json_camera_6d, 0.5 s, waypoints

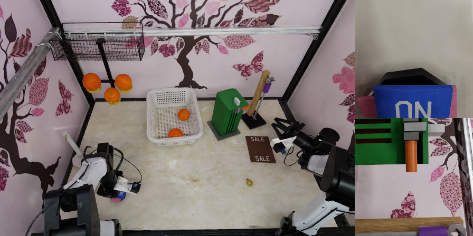R 412 21 855, -65 -58 50, -1 -64 -77, 34. L -254 300 841, 1 66 75, -17 74 -65, 41. Camera 873, -1 -65 -76
{"right": {"position": [0.412, 0.021, 0.855], "rotation": [-0.763, 0.501, -0.407, -0.013, -0.642, -0.766], "gripper": 0.034}, "left": {"position": [-0.254, 0.300, 0.841], "rotation": [0.985, 0.121, -0.119, -0.170, 0.739, -0.652], "gripper": 0.041}}

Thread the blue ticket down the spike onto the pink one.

{"right": {"position": [0.412, 0.021, 0.855], "rotation": [-0.761, 0.502, -0.410, -0.015, -0.645, -0.764], "gripper": 0.034}, "left": {"position": [-0.253, 0.306, 0.856], "rotation": [0.985, 0.128, -0.117, -0.173, 0.753, -0.634], "gripper": 0.030}}
